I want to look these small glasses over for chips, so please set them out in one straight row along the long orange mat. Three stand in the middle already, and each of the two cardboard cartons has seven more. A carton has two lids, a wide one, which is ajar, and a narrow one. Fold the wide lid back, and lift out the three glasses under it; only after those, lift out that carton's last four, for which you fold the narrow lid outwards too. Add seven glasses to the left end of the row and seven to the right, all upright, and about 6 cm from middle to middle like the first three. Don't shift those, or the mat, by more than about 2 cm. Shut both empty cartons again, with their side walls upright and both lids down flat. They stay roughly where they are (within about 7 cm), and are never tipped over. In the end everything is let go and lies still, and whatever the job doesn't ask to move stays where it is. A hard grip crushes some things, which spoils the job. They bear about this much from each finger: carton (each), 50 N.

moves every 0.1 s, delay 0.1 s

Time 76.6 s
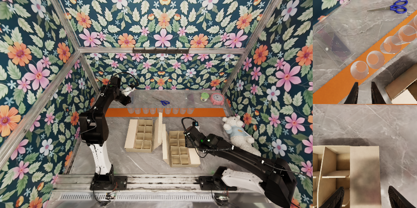C551 R558698335504585552600497498068 L453681401531585542579502439020

L501514433501452500540
L501521432502451500540
L503529435503456499530
L505534438503462499510
L501544456500476501506
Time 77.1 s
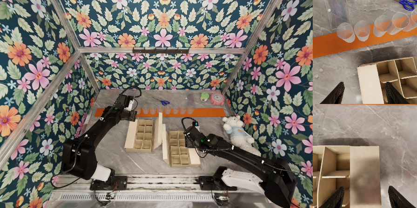C551 R558698335504585552600497498068 L460683370510584553598501480066

L498551470497487504500
L492541488496492504500
L491527496498495504500
L493515501499496504500
L492515500498497505500
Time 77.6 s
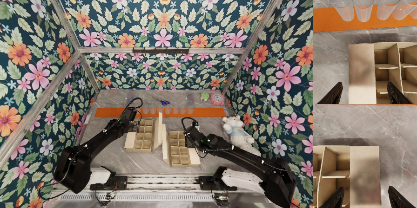C551 R558698335504585552600497498068 L462693360505585553600499492069

L491517498497497505500
L492517497496498505500
L493516496496498505500
L495511497497499504500
L496506498
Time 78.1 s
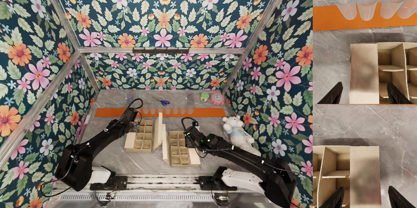C551 R558698335504585552600497498068 L461696360501585552600502494069

L499502499
hold
hold
hold
R497507502501499505500 L504507503501502498500
R493513504502498509500 L506514507503503497500
